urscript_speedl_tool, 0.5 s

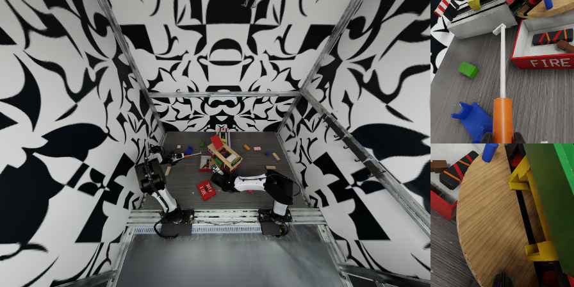R 45 834 388, -12 63 77, 78 -42 47, 0. L -243 792 497, 74 47 48, 22 50 -84, 15. Camera 904, 1 78 62, 100 -1 0

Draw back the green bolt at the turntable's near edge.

speedl(in_tool([-0.010, 0.011, -0.009, 0.13, 0.16, -0.13]), a=5) # right
rq_move(255) # right
speedl(in_tool([0.000, 0.000, 0.000, 0.00, 0.00, 0.00]), a=5) # left
rq_move(255) # left
